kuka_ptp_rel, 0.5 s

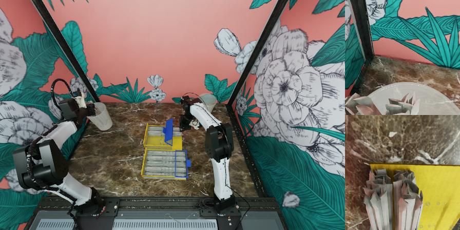R joints 18 127 113 -71 -14 110, 416 -125 90, -1 26 -97, -100 2 1, 25. L joints 20 100 71 4 11 1, 507 451 210, 90 11 -42, 16 -98 7, 22. Camera -52 -61 799, 64 -1 -77, 0 -100 1

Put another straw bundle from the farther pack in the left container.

R: GRIP(26.7)
L: PTP_REL {A1 -0.11, A2 -7.78, A3 7.12, A4 -19.53, A5 0.94, A6 2.59}
L: GRIP(23.5)
